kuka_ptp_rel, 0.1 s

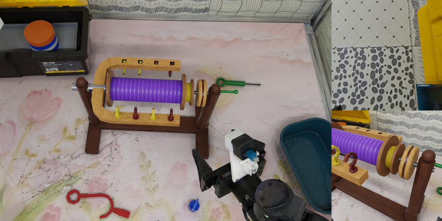R joints 54 28 27 -15 28 7, 209 -144 233, 86 43 -26, 44 -90 0, 88. L joints 19 106 86 22 58 91, 529 344 337, 78 -62 1, 2 1 -100, 77. Camera -3 -11 843, 43 -4 -90, -1 -100 4

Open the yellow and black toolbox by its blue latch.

L: PTP_REL {A1 -0.33, A2 2.17, A3 4.08, A4 -1.69, A5 -0.25, A6 -0.07}
L: GRIP(76.3)
